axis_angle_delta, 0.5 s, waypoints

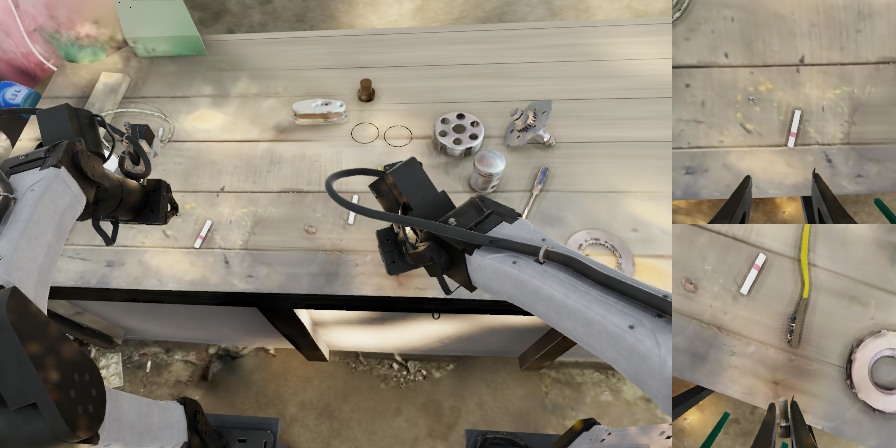R 301 -42 104, 45 16 -88, 33 -94 0, 8. L 345 353 134, 41 -2 -91, -3 -100 1, 40. Camera -2 -8 700, 49 11 -86, 6 -99 -9

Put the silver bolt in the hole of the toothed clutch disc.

right position: 0.9 -20.6 0.6; rotation: 0.01 -0.10 -0.99 23.8; gripper: 0.0
left position: 0.5 -19.6 0.2; rotation: 0.04 0.28 0.96 9.4; gripper: 4.0
